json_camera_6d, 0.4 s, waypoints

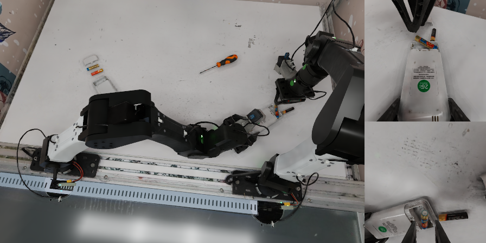R 313 -65 749, -13 37 92, 98 -8 17, 22. L 220 18 756, 76 -28 59, 53 79 -31, 55. Camera 719, 0 -38 -93
{"right": {"position": [0.313, -0.065, 0.749], "rotation": [-0.138, -0.925, 0.354, 0.982, -0.081, 0.170], "gripper": 0.022}, "left": {"position": [0.220, 0.018, 0.756], "rotation": [0.372, -0.549, -0.749, 0.533, 0.786, -0.312], "gripper": 0.055}}

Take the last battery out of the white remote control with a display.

{"right": {"position": [0.311, -0.053, 0.758], "rotation": [-0.138, -0.911, 0.390, 0.980, -0.069, 0.185], "gripper": 0.021}, "left": {"position": [0.220, 0.018, 0.756], "rotation": [0.372, -0.549, -0.749, 0.533, 0.787, -0.312], "gripper": 0.044}}
